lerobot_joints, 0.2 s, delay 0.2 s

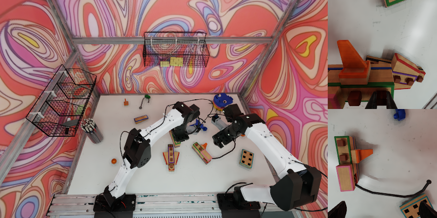R joints 13 78 69 -69 0 -18, 264 -244 166, 22 6 -97, 51 -86 6, 91. L joints -49 128 126 -90 0 25, 277 -15 135, -3 3 -100, -96 -27 2, 13. Camera -116 69 891, 63 -1 -78, -1 -100 0
{"right_j1.pos": 12.6, "right_j2.pos": 77.8, "right_j3.pos": 69.4, "right_j4.pos": -68.6, "right_j5.pos": 0.0, "right_j6.pos": -18.1, "right_grip.pos": 99, "left_j1.pos": -49.4, "left_j2.pos": 128.4, "left_j3.pos": 125.5, "left_j4.pos": -89.6, "left_j5.pos": -0.3, "left_j6.pos": 25.3, "left_grip.pos": 14}

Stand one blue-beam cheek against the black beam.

{"right_j1.pos": 12.6, "right_j2.pos": 77.8, "right_j3.pos": 69.4, "right_j4.pos": -68.6, "right_j5.pos": 0.0, "right_j6.pos": -18.1, "right_grip.pos": 99, "left_j1.pos": -50.6, "left_j2.pos": 125.5, "left_j3.pos": 109.2, "left_j4.pos": -72.4, "left_j5.pos": 0.0, "left_j6.pos": 39.7, "left_grip.pos": 0}
